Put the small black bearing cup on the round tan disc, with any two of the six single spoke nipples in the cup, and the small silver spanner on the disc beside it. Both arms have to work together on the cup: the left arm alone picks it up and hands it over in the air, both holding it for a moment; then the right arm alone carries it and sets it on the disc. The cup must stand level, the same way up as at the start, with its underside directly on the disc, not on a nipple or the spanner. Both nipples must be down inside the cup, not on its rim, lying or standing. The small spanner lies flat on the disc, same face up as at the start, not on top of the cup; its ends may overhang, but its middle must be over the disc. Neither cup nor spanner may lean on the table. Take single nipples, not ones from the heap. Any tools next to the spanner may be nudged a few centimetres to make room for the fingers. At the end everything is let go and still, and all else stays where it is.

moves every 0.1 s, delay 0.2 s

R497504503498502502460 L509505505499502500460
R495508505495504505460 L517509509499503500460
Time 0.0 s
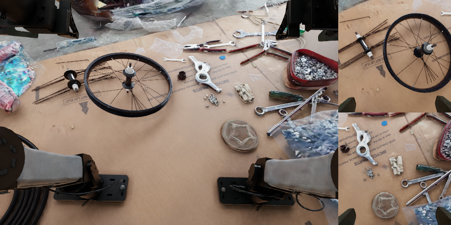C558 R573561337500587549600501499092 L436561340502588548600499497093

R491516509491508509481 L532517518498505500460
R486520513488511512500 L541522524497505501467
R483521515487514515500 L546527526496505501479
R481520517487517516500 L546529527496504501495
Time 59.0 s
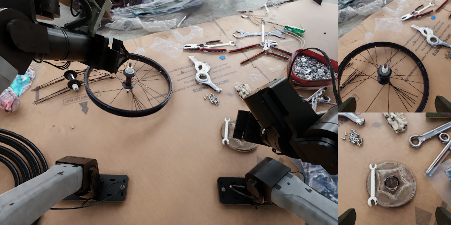C558 R560605305516582555597498476092 L465572341533565569590500456092

hold
hold
hold
hold
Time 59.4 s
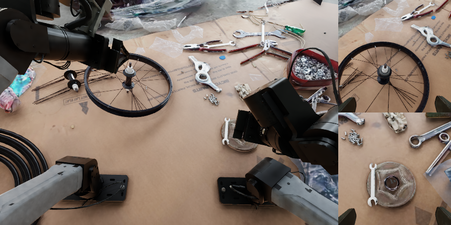C558 R560605305516582555597498476092 L465572341533565569590500456092

hold
hold
hold
hold
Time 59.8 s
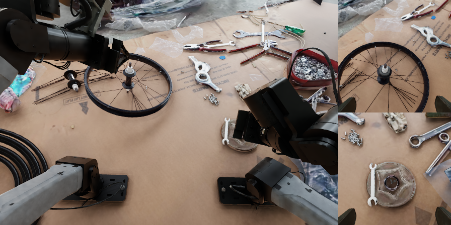C558 R560605305516582555597498476092 L465572341533565569590500456092

done
